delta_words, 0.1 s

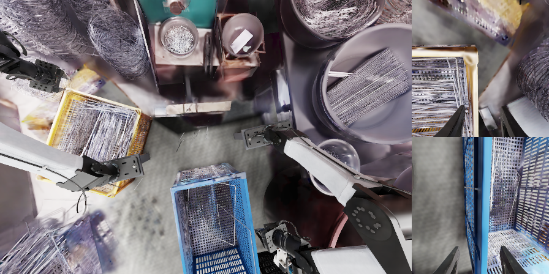R 300 573 -390, -23 94 -24, -95 -27 -16, 49. L -529 640 229, -9 99 10, 29 -7 95, 43. Camera 554, 10 99 1, 99 -10 0

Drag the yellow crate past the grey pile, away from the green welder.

R right 0 open 1 L right 2 down 9 near 4 tipnear 3 ccw 1 tipright 1 open 1
